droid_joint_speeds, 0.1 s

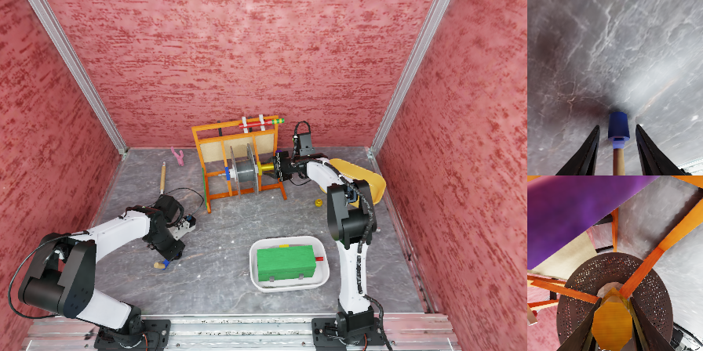R joints 12 125 98 -19 -43 90, 515 -76 134, 34 77 -54, -71 -16 -68, 34. L joints -16 87 47 -46 2 23, 236 237 29, 4 -4 -100, -63 -78 0, 46. Camera -131 -60 883, 63 -1 -77, -1 -100 0

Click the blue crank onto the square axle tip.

[0.00, 0.00, 0.00, 0.00, 0.00, 0.00, 0.63, -0.02, 0.04, -0.06, 0.09, 0.00, -0.02, 0.50]
